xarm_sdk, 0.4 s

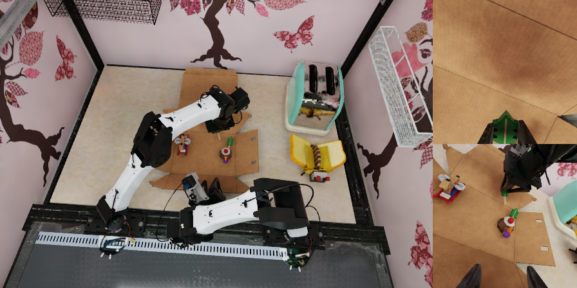R 122 -12 130, 94 -4 -33, 16 -81 57, 43. L 379 -20 70, 31 12 -94, 35 -94 0, 23. Camera -184 -35 915, 50 1 -87, 6 -100 2
right.set_servo_cartesian([121.6, -12.0, 129.7, 119.9, -49.1, 64.1])
right.set_gripper_position(399)
left.set_servo_cartesian([379.5, -19.7, 70.1, -179.8, -19.5, 20.3])
left.set_gripper_position(214)

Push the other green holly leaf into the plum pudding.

right.set_servo_cartesian([121.6, -12.0, 129.6, 120.0, -49.1, 64.0])
right.set_gripper_position(402)
left.set_servo_cartesian([374.7, -19.5, 56.0, -178.7, -20.2, 20.9])
left.set_gripper_position(182)
